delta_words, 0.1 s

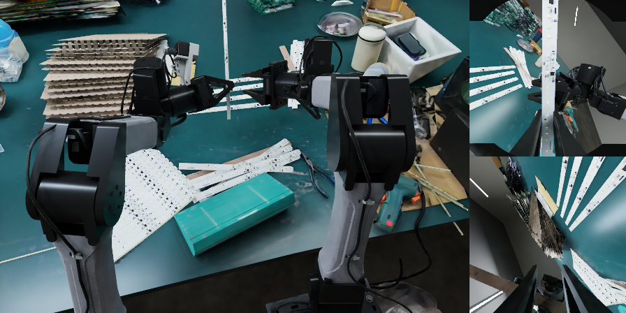R 29 574 634, -81 34 48, 5 85 -52, 36. L -22 537 582, 84 14 52, 45 -72 -53, 17. Camera 717, -1 81 59, 100 1 0

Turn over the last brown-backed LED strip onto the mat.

R right 35 down 9 near 4 tipnear 13 cw 15 tipright 15 close 1 L left 3 down 36 away 39 tipaway 12 tipleft 22 close 5
